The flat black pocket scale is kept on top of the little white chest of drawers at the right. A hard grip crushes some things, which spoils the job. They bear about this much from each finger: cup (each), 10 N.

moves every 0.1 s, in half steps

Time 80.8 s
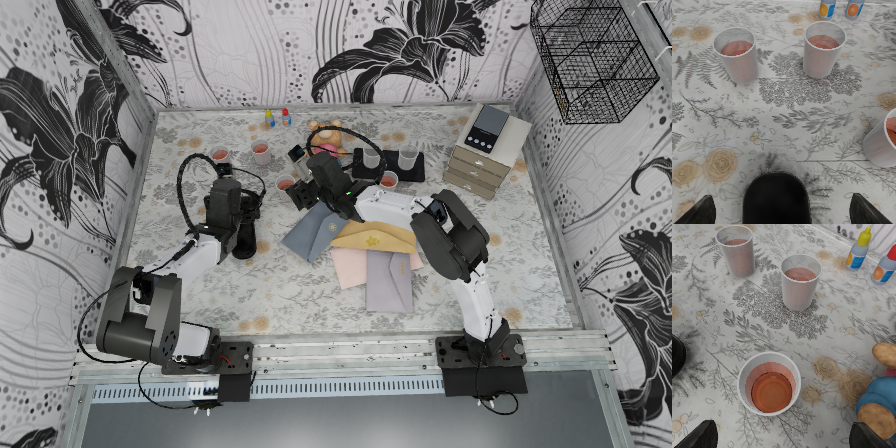C562 R475721405440557556570502572076 L437719394491561579600501510076

R501516493496496495500 L492496508
R500514494498496494500 L496498506
R500514494 L500500504
R498512496
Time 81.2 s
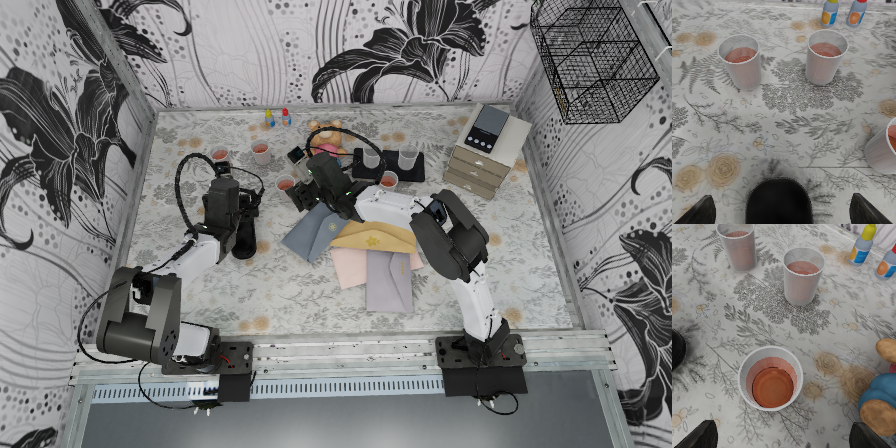C562 R475723404441559555569501573076 L436719394491559580599501511076

R499506498
hold
R497496499
R497496499
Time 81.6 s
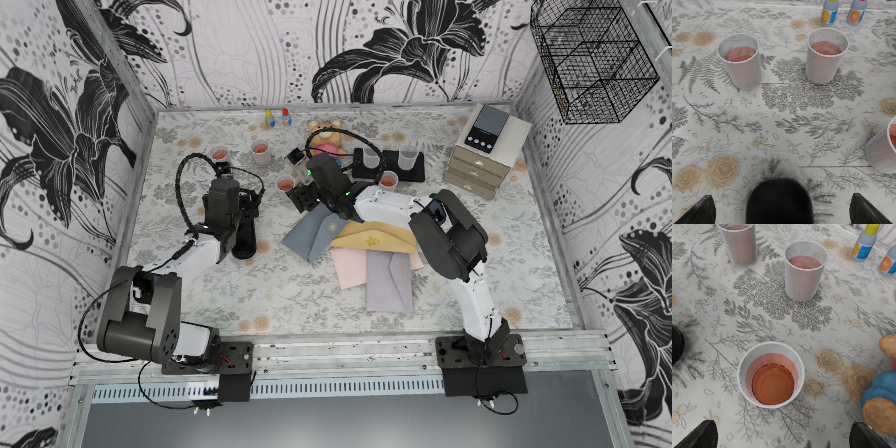C562 R475723404441560554568501573076 L436719394491560580599501510076

hold
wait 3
R487504501
R472510501
R461530512
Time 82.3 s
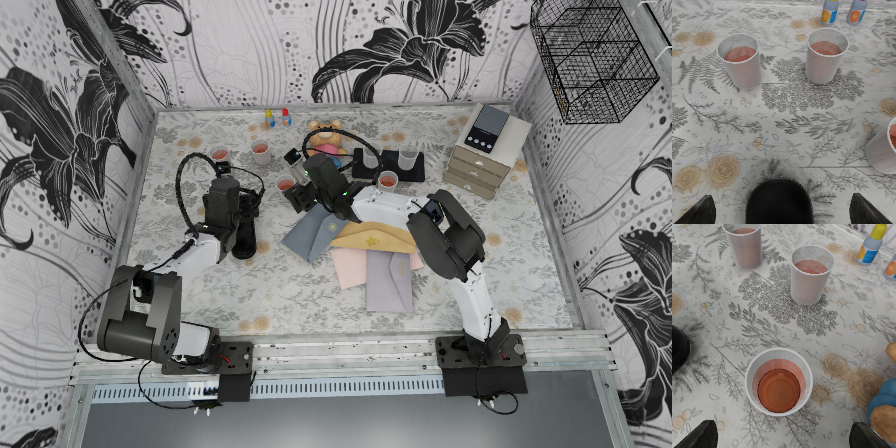C562 R472724404440559554567501574076 L436719395491560580599501510076

R461552520
R467568531498504501496
R470570538499506503500
R475552539502506504500
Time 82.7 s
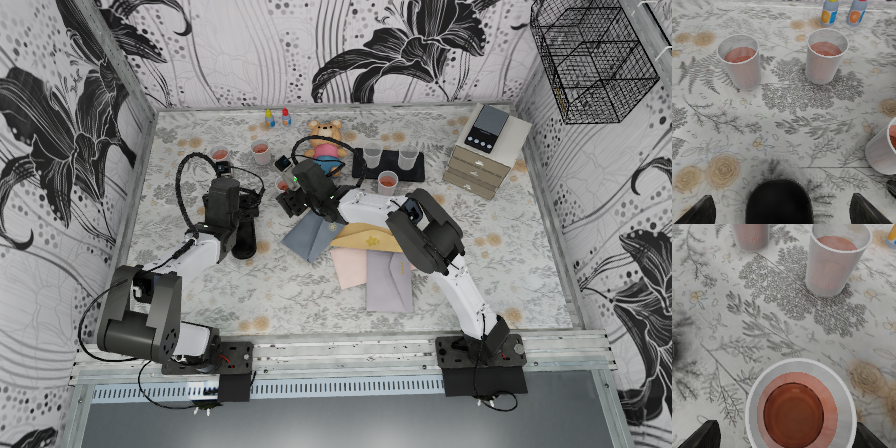C562 R466736407441562552566501575073 L436719395491560580599501510076

R476532536504506505500
R487506527505506507500
R493492520505506507500
R500488515505506507485
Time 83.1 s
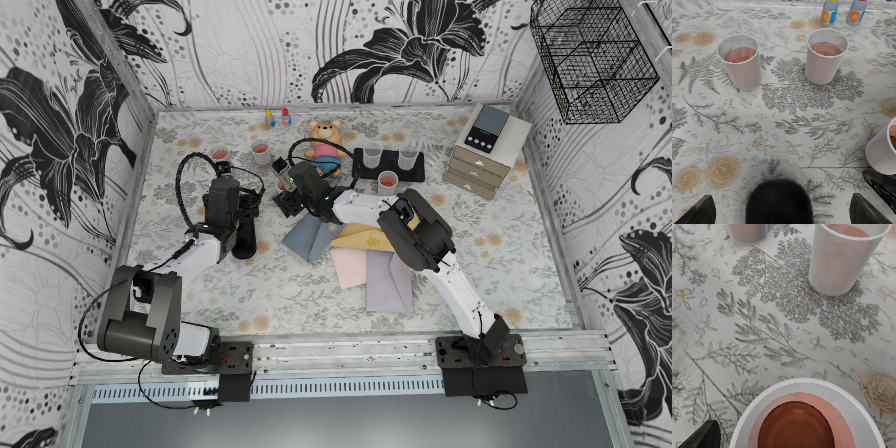C562 R464739409441561552566501575069 L436719395491560580599501510076

R499490513502506506485
R501490513502506506491
R501492513502506504500
R503494512502506504500
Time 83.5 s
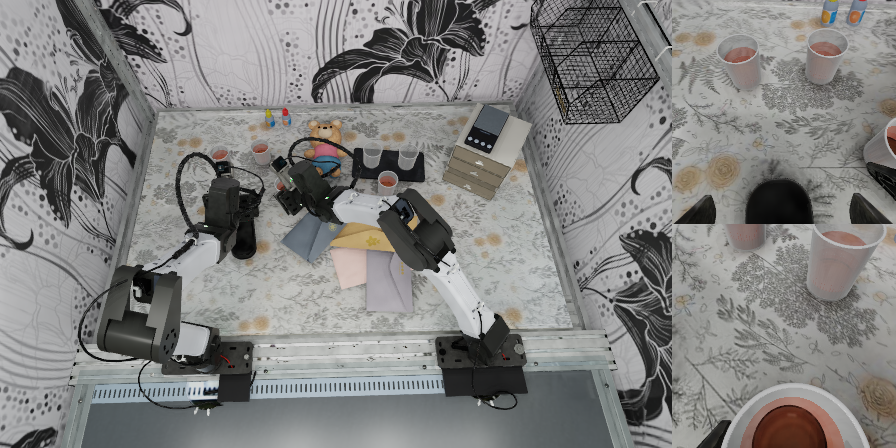C562 R463738410440560553567501574058 L436719395491560580599501510076

R501496508
R502500504501502502491
R501504502500502500491
R502504499500500500495
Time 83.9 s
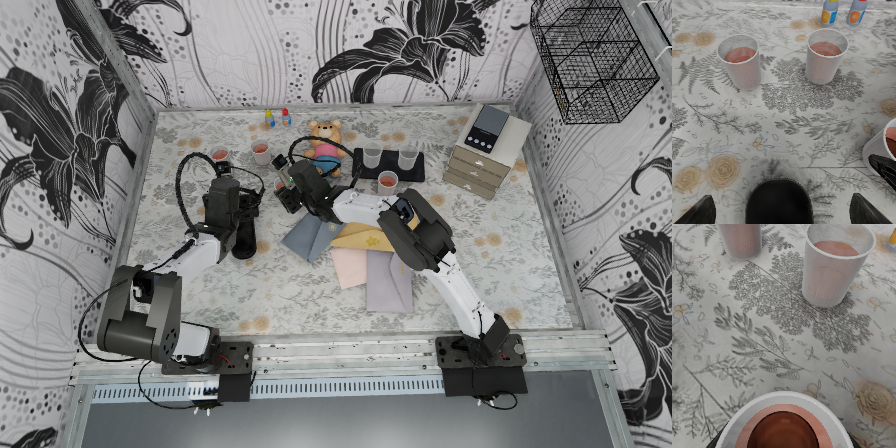C562 R463738410440559554568502573050 L436719395491560580599501510076

R502506499
R502506499
R501506497
R507488491
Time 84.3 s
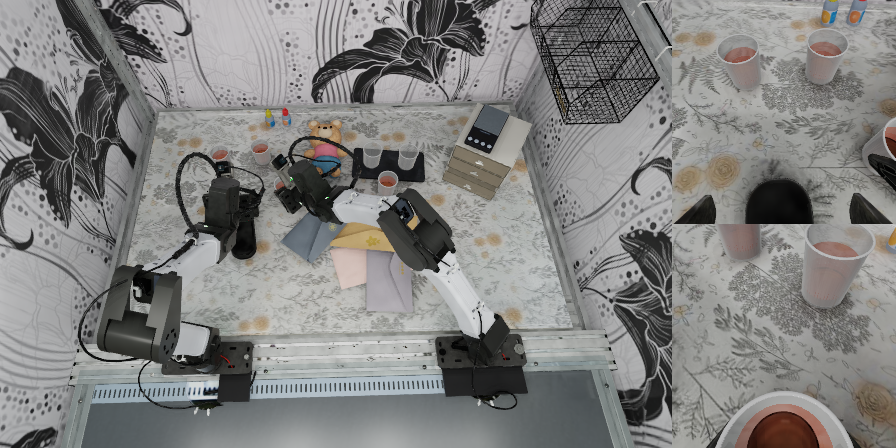C562 R463738411440559554568502573050 L436719395491560580599501510076

R514470486
R533436480499502498500
R553402472
R589378485499512498500
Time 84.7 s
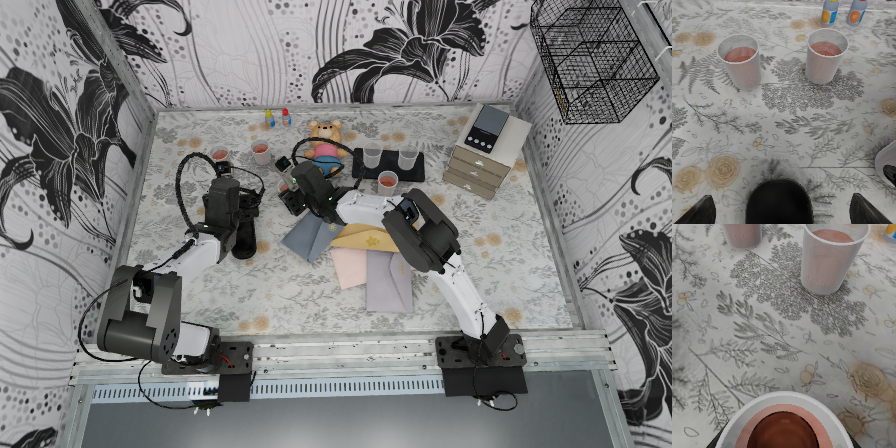C562 R467735407442561553568502573050 L436719395491560580599501510076

R615360507503520503500
R645366531504530505500
R666388540503534501500
R670408536499536498500
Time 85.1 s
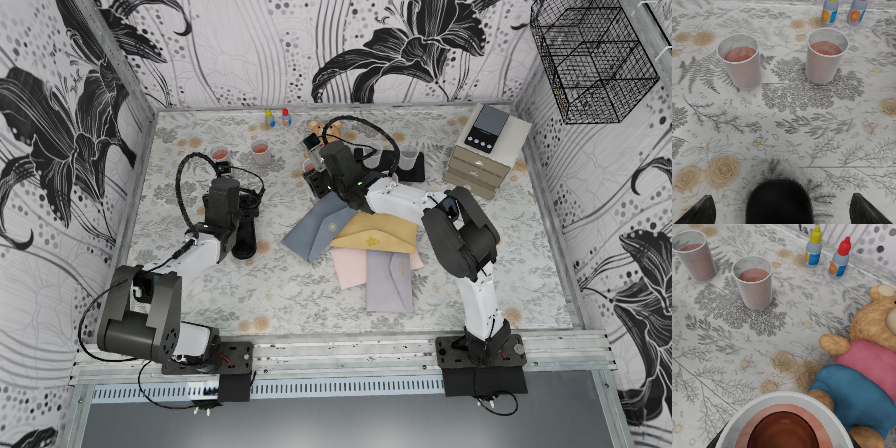C562 R488717413448558563578502563050 L436719395491560580599501510076

R667418526497534499500
R663416522497532499500
R662412520499532498500
R664412519499532498500
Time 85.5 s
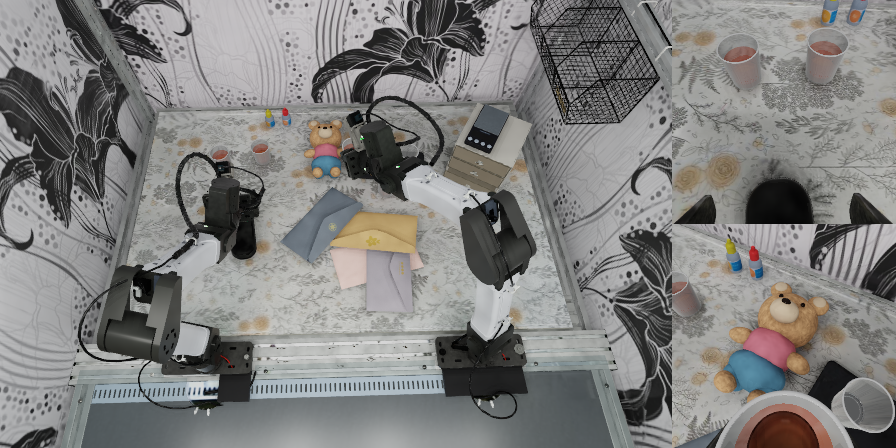C562 R512706420461558571588501547050 L436719395491560580599501510076

R665416516497532499500
R666428514497532499500
R666436514495532498500
R666442514497532499500
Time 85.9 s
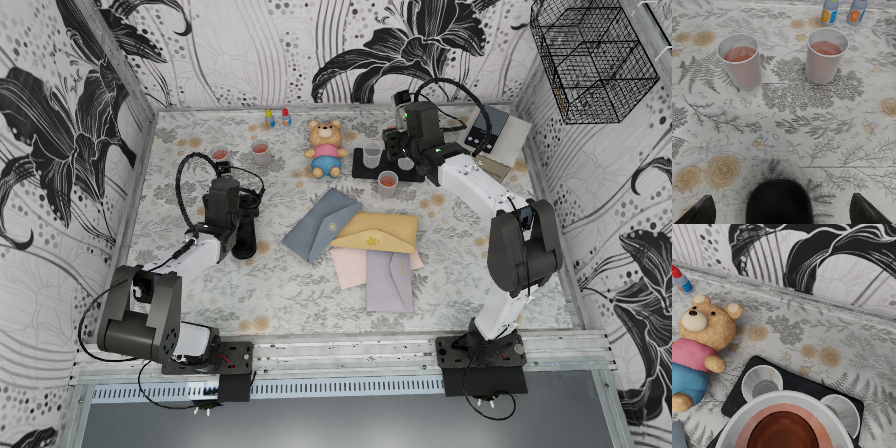C562 R539697426476559577596501529050 L436719395491560580599501510076

R664440515497532499500
R662440515502530499500
R659440519504530500500
R645448516504526500500
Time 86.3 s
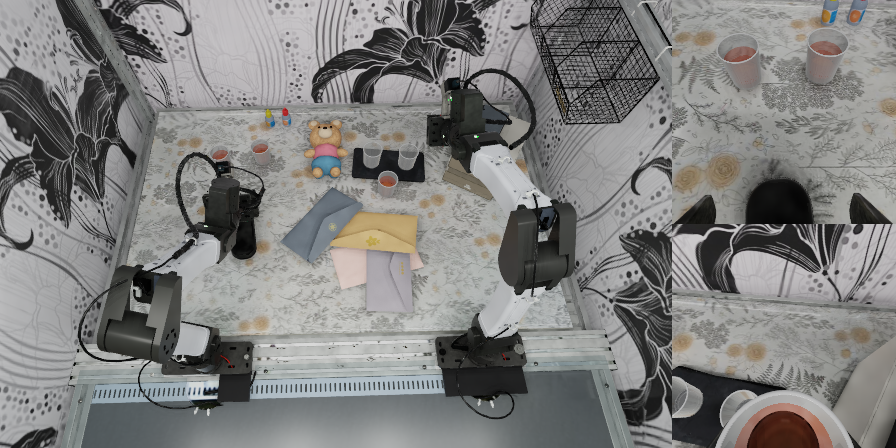C562 R566694432493561579600501507050 L436719395491560580599501510076

R631458513504522500500
R594468509504514500500
R567482505502508499500
R530490500
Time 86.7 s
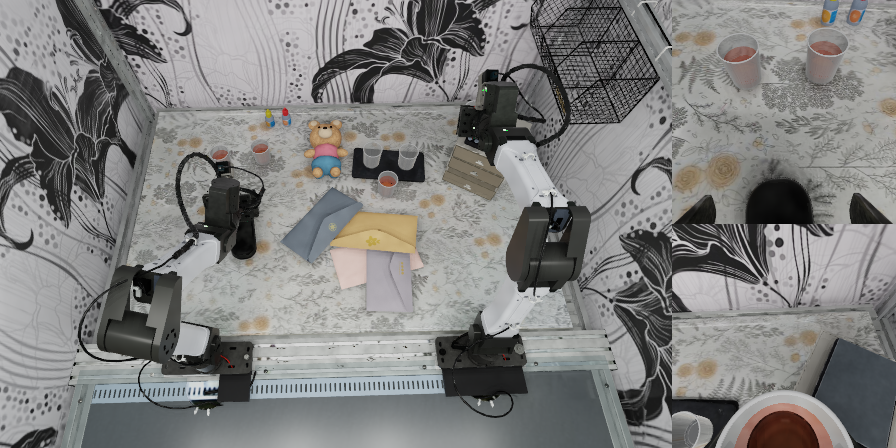C562 R583691434503559581600502495050 L436719395491560580599501510076

R509492501
R499488498
R498486496
R498484496
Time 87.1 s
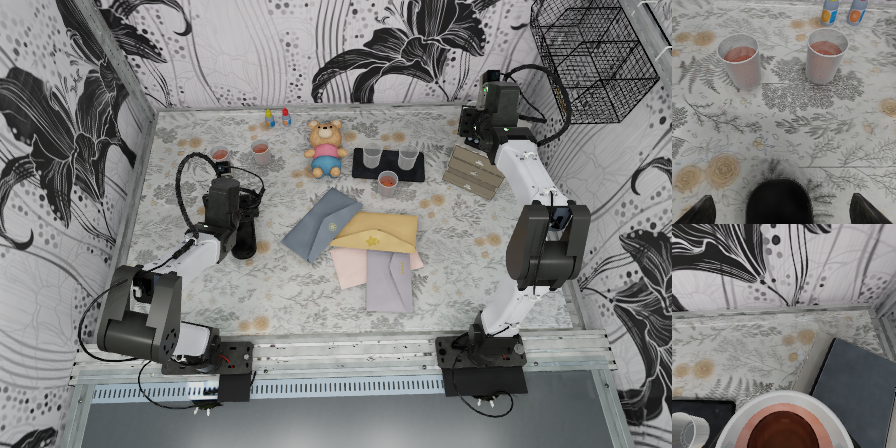C562 R584692435503559580600502495050 L436719395491560580599501510076

R498484496
R500486496
R502490495
R502492495
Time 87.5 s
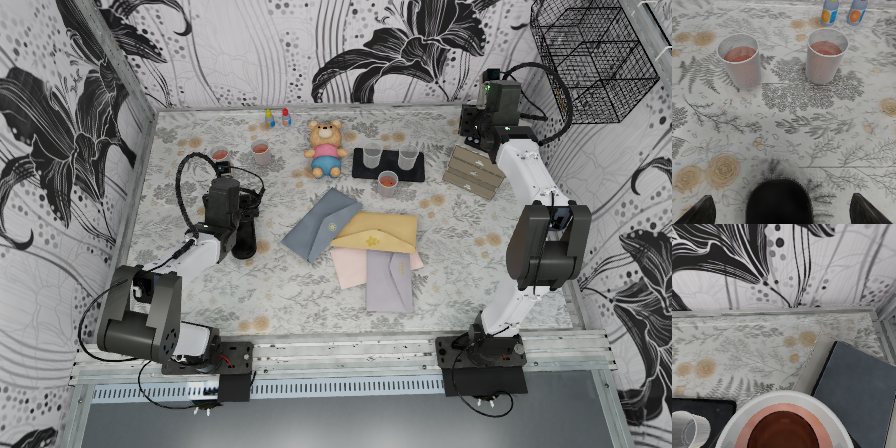C562 R584691435501559580600502497050 L436719395491560580599501510076

R500492496
R498490496
R499490498
R499488498
R499488498
R499488498
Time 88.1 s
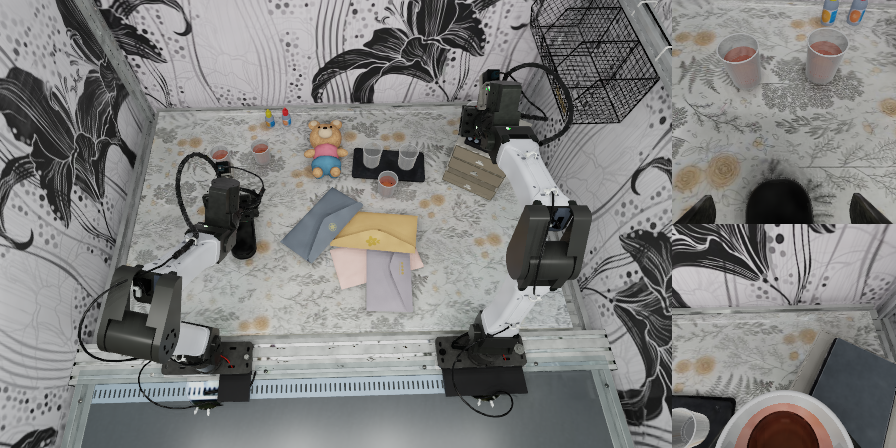C562 R584691434501560580600501497050 L436719395491560580599501510076

R499488498
R500492500
R500496500
hold
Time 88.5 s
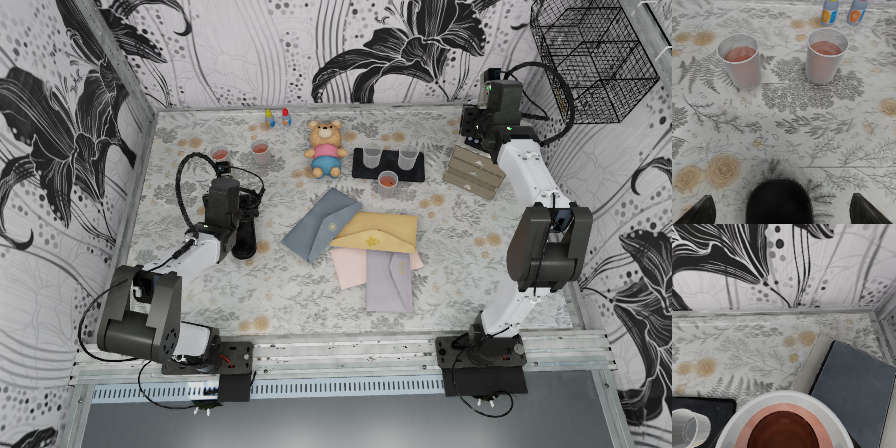C562 R584690434501559581600501497050 L436719395491560580599501510076

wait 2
R519502514500504500500
R539502525500506500500
R570506545500512500500
R594526561496516500500
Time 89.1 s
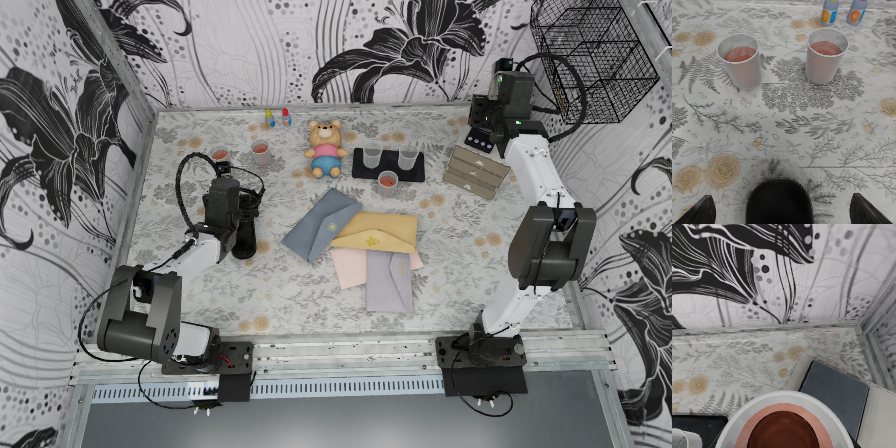C562 R590684438505554584600502493050 L436719395491560580599501510076

R584566556487514501500
R563592543485510500500
R529596523484504502500
R510584513489500500500
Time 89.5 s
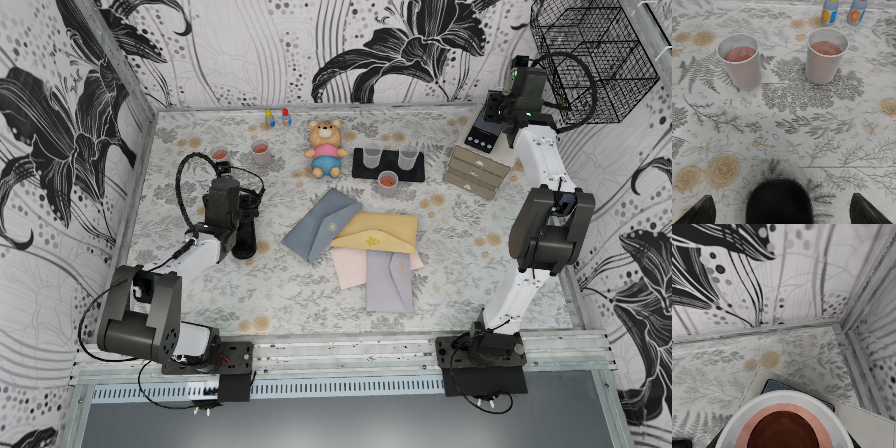C562 R600689444510557582599502486050 L436719395491560580599501510076

R502562510494498500500
R501556508
R501552508494498500500
R503550507494500500500
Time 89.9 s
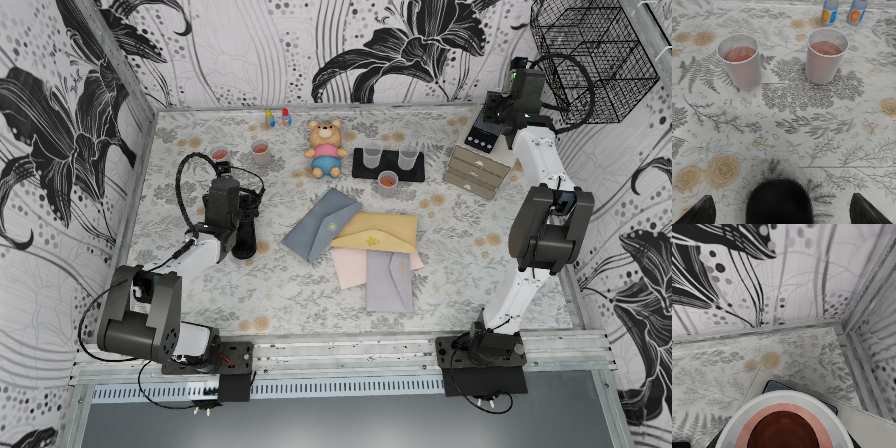C562 R600691444510556582599502487050 L436719395491560580599501510076

R502552506492500501500
R502552506492500501500
R502550504492500501531
R503540501492500501531
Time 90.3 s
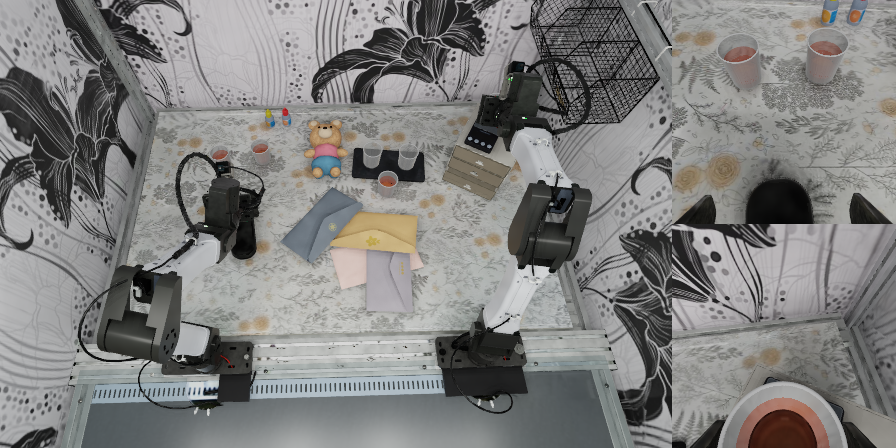C562 R600696445510559581599502487071 L436719395491560580599501510076

R502520499496500500517
hold
R500496500
R500496500
hold
hold
hold
R500496500
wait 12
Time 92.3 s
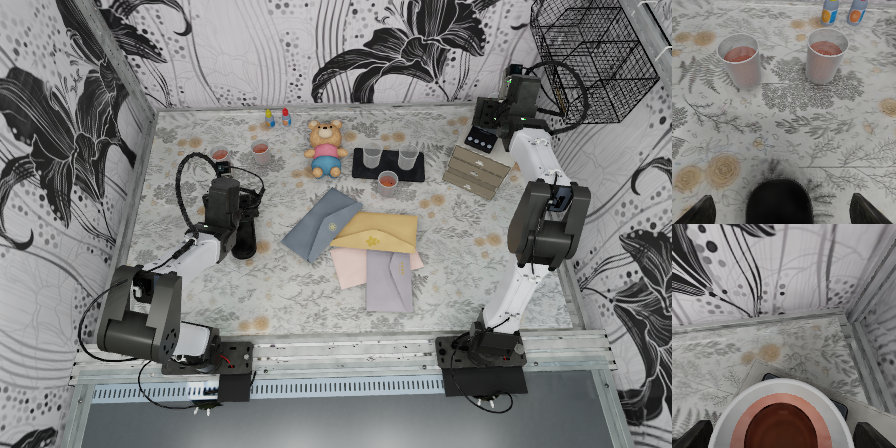C562 R600697445510559580599501487080 L436719395491560580599501510076

hold
hold
hold
R499500498500500500468
R500498500500500500468
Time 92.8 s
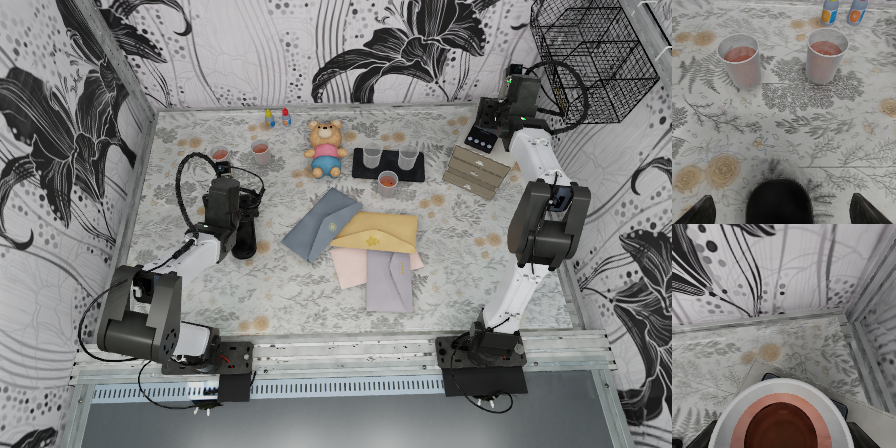C562 R600697445510559580599501487058 L436719395491560580599501510076

R500500500500500500483
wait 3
R498480490
R497460482
R484434466500496500500
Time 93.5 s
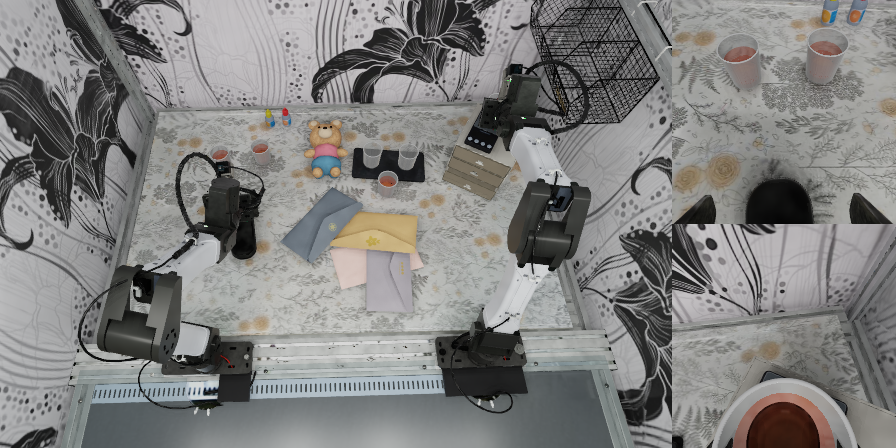C562 R600697444509561579599501487049 L436719395491560580599501510076

R469408452
R431416448506486500500
R398436453508480499500
R352484457506472500500
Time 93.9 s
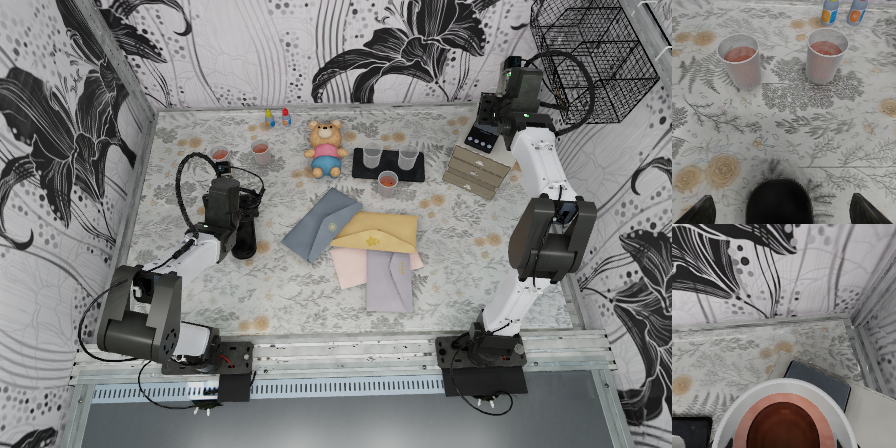C562 R591686438505559581600501493049 L436719395491560580599501510076

R333532456500468500500
R327552459498466501500
R333542463503468501500
R339520467510470502500
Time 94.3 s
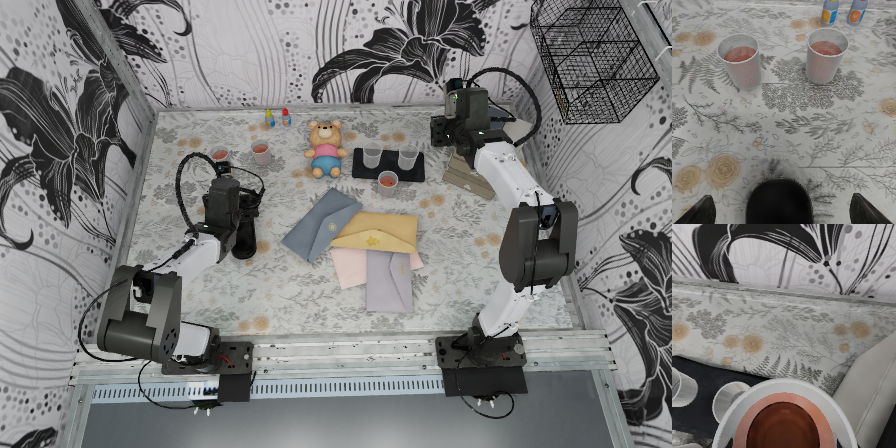C562 R562697430488565575599501516049 L436719395491560580599501510076

R338508469514472503500
R338506469515472505500
R336510470514472507500
R339522471509474507500
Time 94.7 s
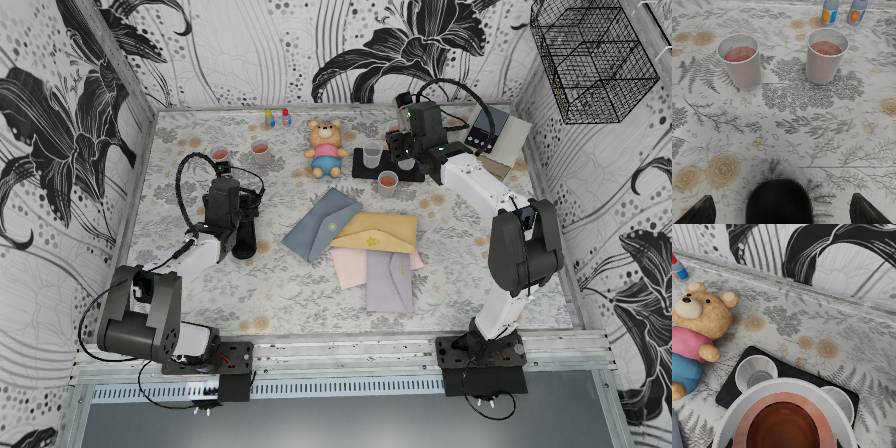C562 R534699424472561574594500535049 L436719395491560580599501510076

R338540474505474507500
R338558474502474504500
R334556475502474504500
R331538479505474507500
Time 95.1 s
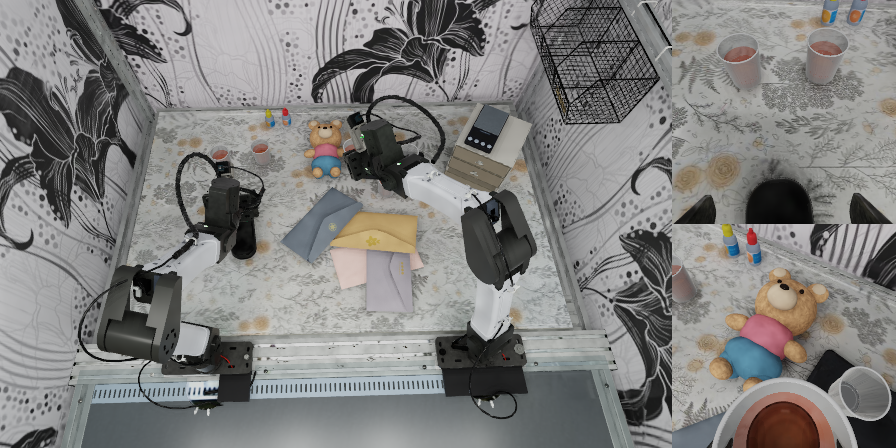C562 R507710417460563566585500552049 L436719395491560580599501510076

R328524482508472508500
R330530481508472510500
R333546478506472508500
R347576476502474506500
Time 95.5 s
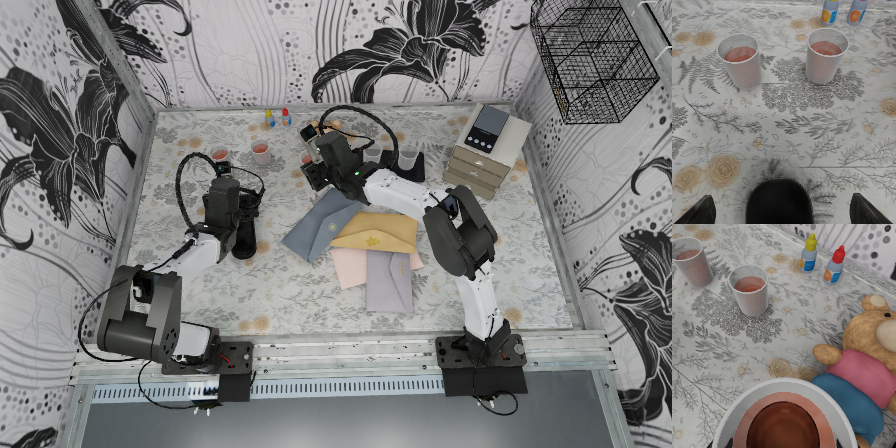C562 R483714414449561561577500564049 L436719395491560580599501510076

R360596475502474504500
R404604483502482504500
R442600489502488506500
R471572499503494507500
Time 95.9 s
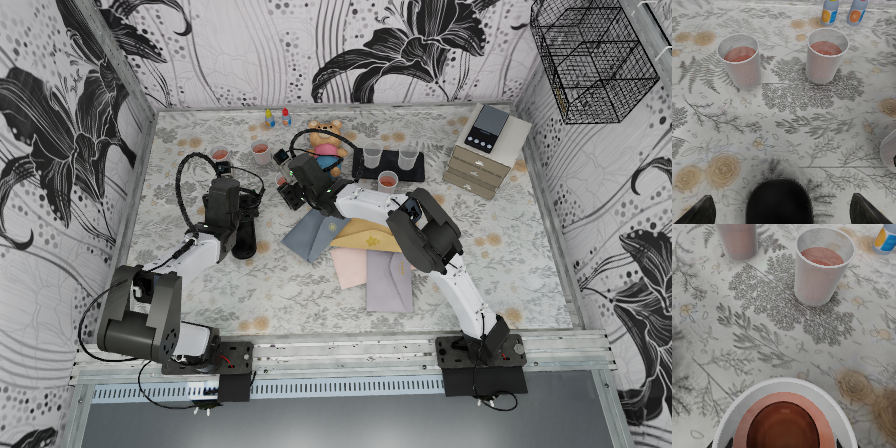C562 R466733409443563553569501572049 L436719395491560580599501510076

R483548505506498508500
R491528504505498507500
R496522500
R498524496
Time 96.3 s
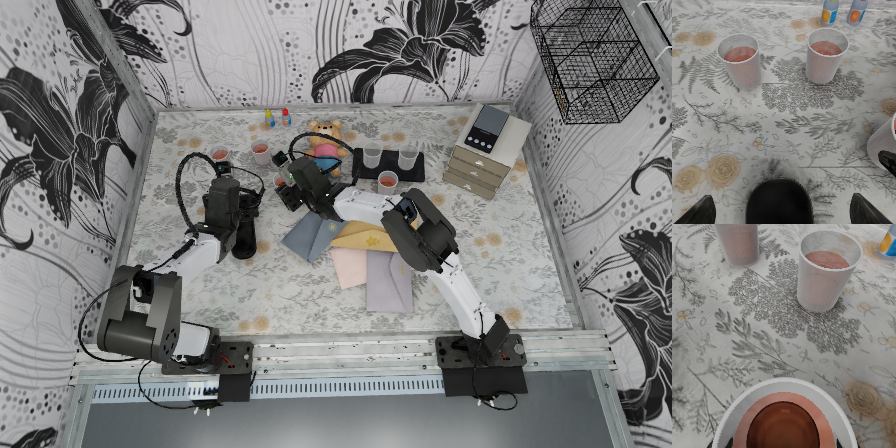C562 R464734410441559555569501573049 L436719395491560580599501510076

R500528494
R501530493
R501530493
R501528493
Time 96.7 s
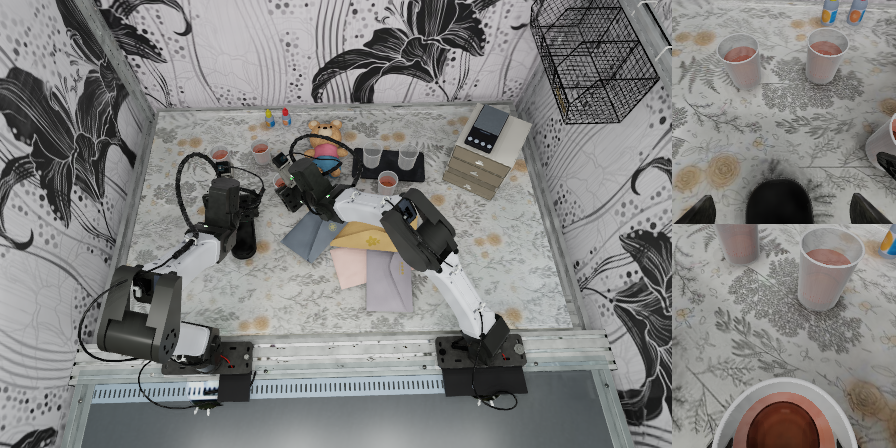C562 R464736410441559555569501573049 L436719395491560580599501510076

R500520496
R498506496
R497496499
hold
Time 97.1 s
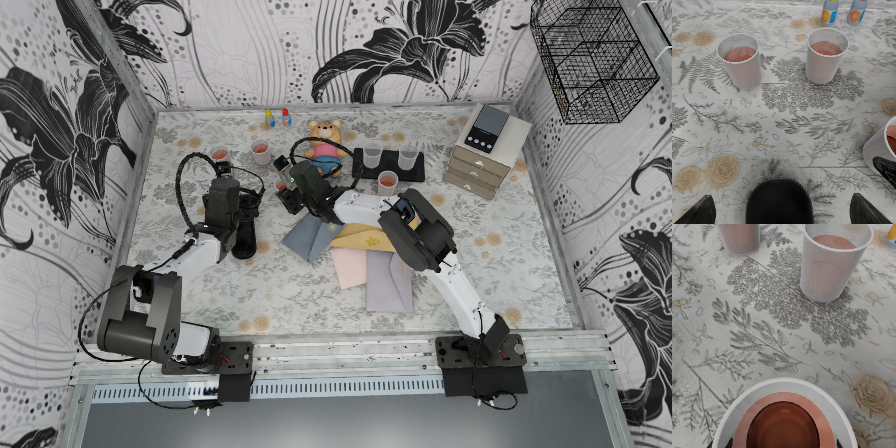C562 R464738410441559554568501573049 L436719395491560580599501510076

hold
hold
R500498500500500500527
R500498500500500500527
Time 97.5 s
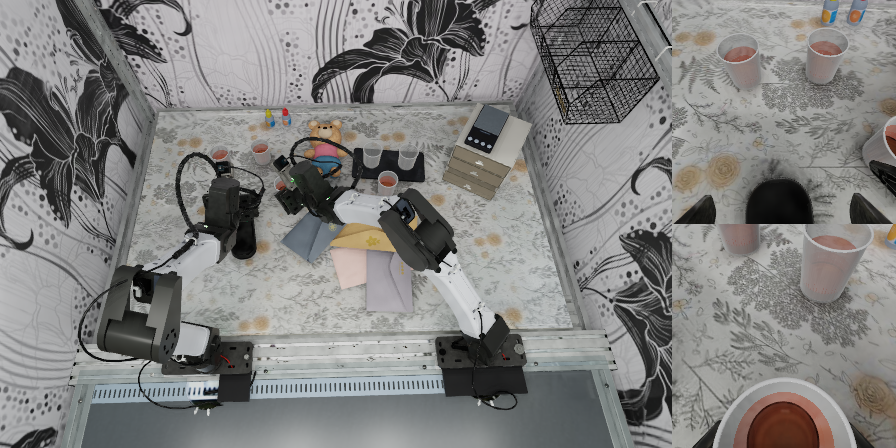C562 R464738410441559554568501573061 L436719395491560580599501510076

R500498500500500500515
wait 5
R507480495
R513462488
R536424477500502500500
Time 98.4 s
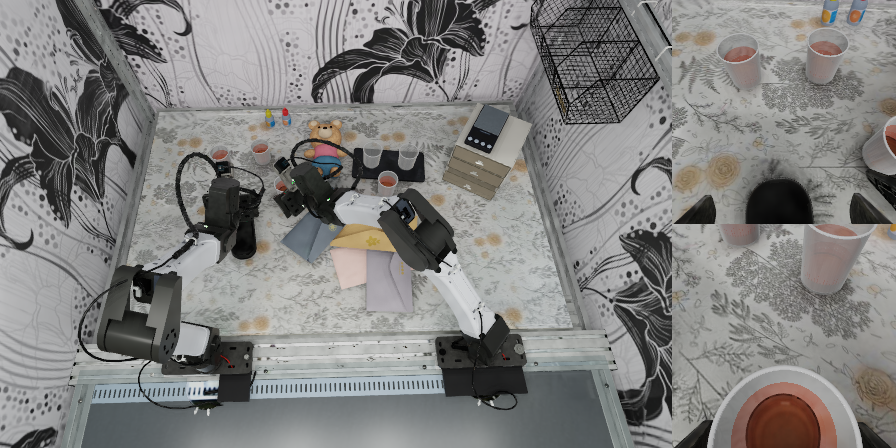C562 R465739409441561554568501573076 L436719395491560580599501510076

R553378472501504502500
R590350472505512507500
R622346480508518508500
R659388486507526506500
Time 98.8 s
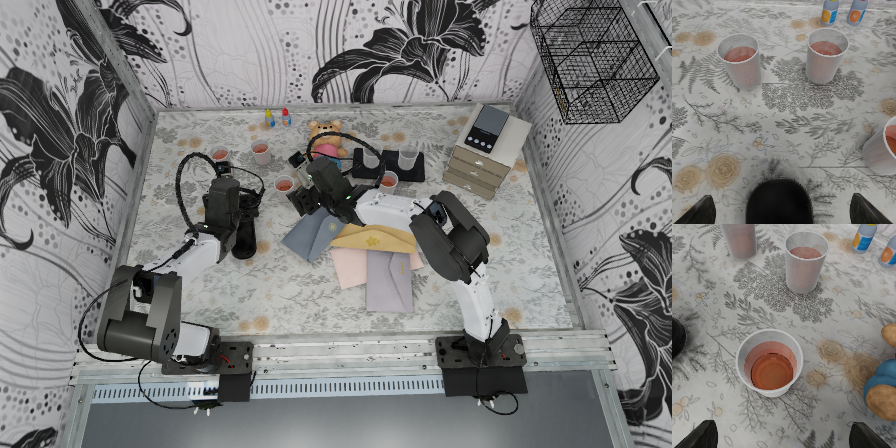C562 R479722402443560556570501571076 L436719395491560580599501510076

R674430493503532503500
R679456493501534502500 L512490504
R675456495502536504500 L526480506
R672444496505536507500 L555464514
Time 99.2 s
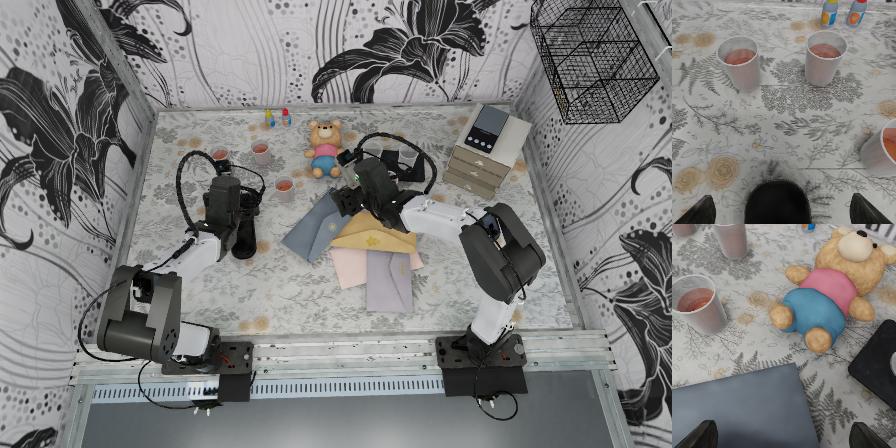C562 R508718399453563563581501559076 L438717395491560580599501510076

R669436495507534506500 L581456518
R657450498507532506500 L599476520
R644470499503528503500 L601504519496494502500
R605516509500522500500 L583546511495492504500
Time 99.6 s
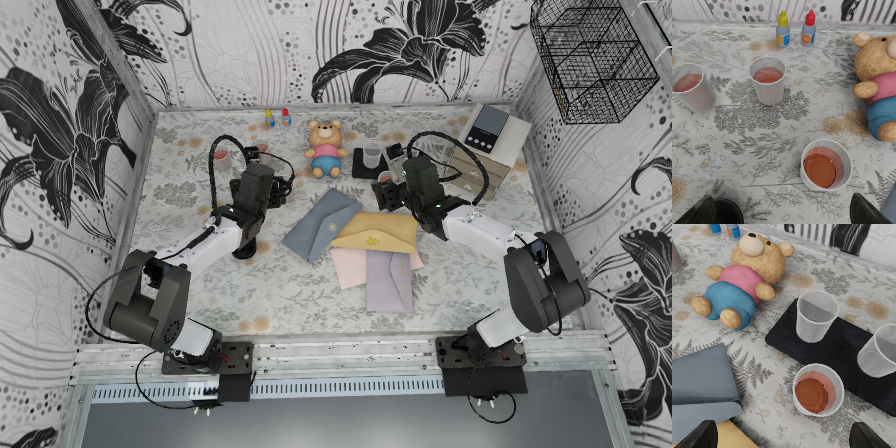C562 R534712400464559572590501543076 L456713400495559581600501506076

R570550519498514501500 L567568509495490504500
R530558525 L542562507501490502500
R506556530 L529540514506490500500
R495526526505500502500 L517508515512492497500
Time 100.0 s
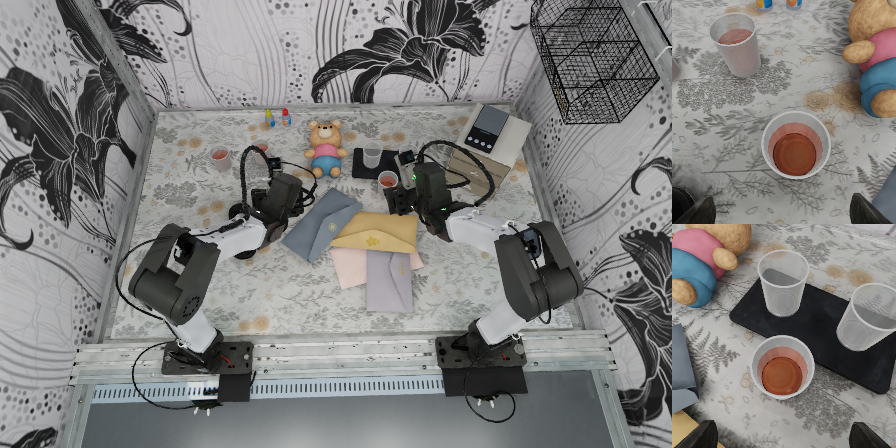C562 R540723402468562571592502539076 L463725400492563577600504507076

R495498519508500503500 L510494513512494497500
R497482514510500502500 L506488508510496498500
R499484509508500503500 L504490505506496500500
R500488506 L505494502
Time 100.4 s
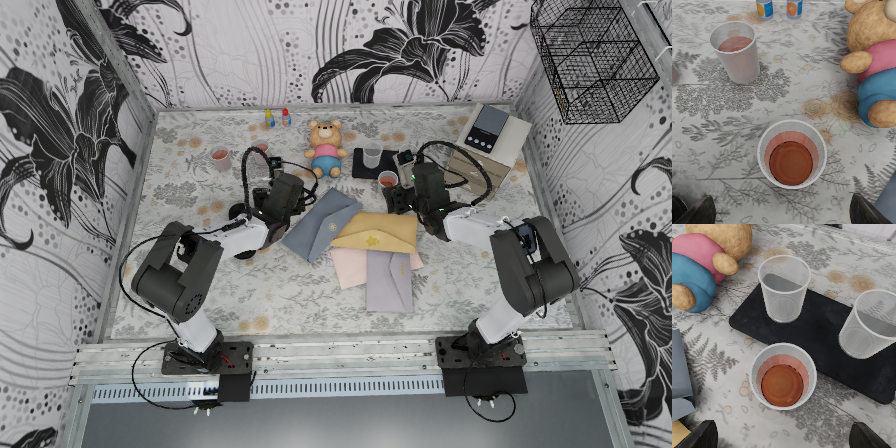C562 R539723404467560573592501540076 L463724401491560579600502509076

R502490504 L504496500
R503494503 L503496501
R503496501 L503498501
R503496501
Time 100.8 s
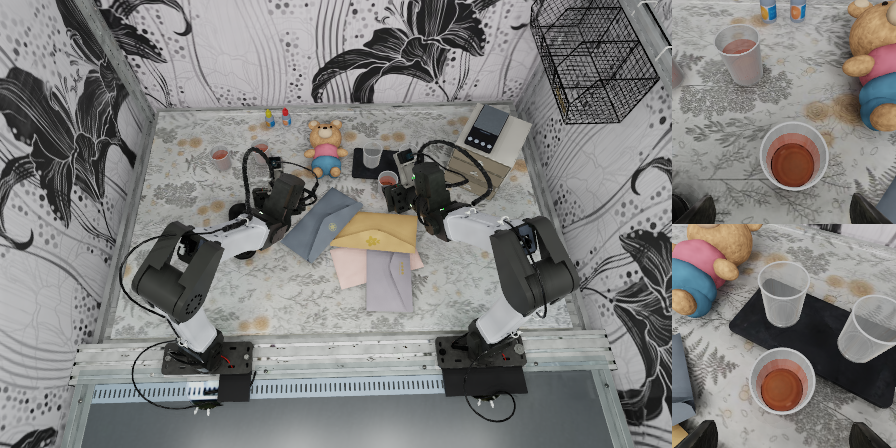C562 R539723404467559574592502540076 L463724401490559580599503511076

hold
hold
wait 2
L502518514
L503536527
